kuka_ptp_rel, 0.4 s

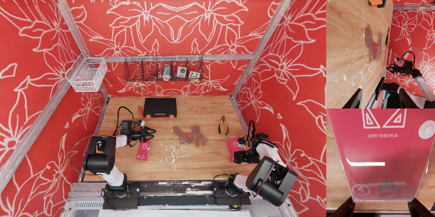R joints -37 73 39 -55 1 -37, 142 -414 50, 2 0 -100, 0 -100 0, 80. L joints -3 94 35 11 65 -47, 305 137 109, 25 -92 -30, 10 -28 95, 55. Camera -131 61 897, 64 1 -77, -1 -100 -2

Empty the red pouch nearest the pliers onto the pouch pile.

R: PTP_REL {A1 -0.09, A2 1.55, A3 -3.07, A4 3.65, A5 0.10, A6 0.24}
R: GRIP(73.9)
L: GRIP(55.4)
